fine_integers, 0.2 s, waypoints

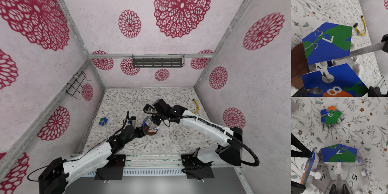R 239 11 195, 27 46 -85, 86 -51 -1, 10. L 191 65 135, 56 -70 -45, -21 -65 73, 76. Camera -56 59 799, 64 0 -77, 0 -100 0
23892,1064,19451,-24156,-13680,-6908,951,19129,6472,13463,21346,724,7874,7622

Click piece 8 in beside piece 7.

22794,-160,17387,-24793,-13834,-5629,0,19269,6249,13737,21288,704,7924,3554
